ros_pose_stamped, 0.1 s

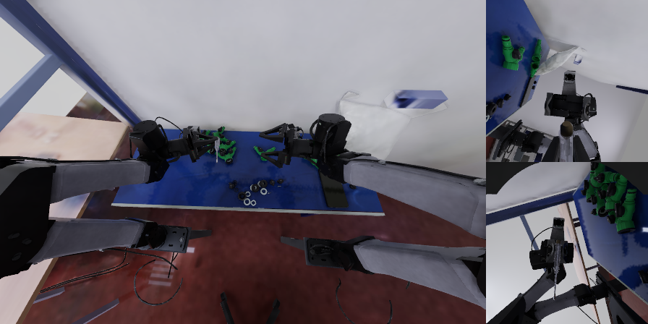R 303 -41 180, 17 96 -21, -28 -16 -95, 85. L 314 131 175, 36 -93 -10, 36 4 93, 13. Camera 49 4 562, 44 5 -90, 8 -100 -2
right_pose: {position: {x: 0.3034, y: -0.0408, z: 0.1803}, orientation: {x: -0.761, y: 0.164, z: 0.020, w: 0.628}}
right_gripper: {position: 0.0854}
left_pose: {position: {x: 0.3139, y: 0.1305, z: 0.1750}, orientation: {x: 0.692, y: 0.266, z: 0.004, w: 0.671}}
left_gripper: {position: 0.0129}

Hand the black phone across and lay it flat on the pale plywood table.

right_pose: {position: {x: 0.2927, y: -0.0742, z: 0.1765}, orientation: {x: -0.802, y: 0.143, z: -0.011, w: 0.580}}
right_gripper: {position: 0.0919}
left_pose: {position: {x: 0.3021, y: 0.1772, z: 0.1656}, orientation: {x: 0.664, y: 0.382, z: 0.060, w: 0.640}}
left_gripper: {position: 0.0000}
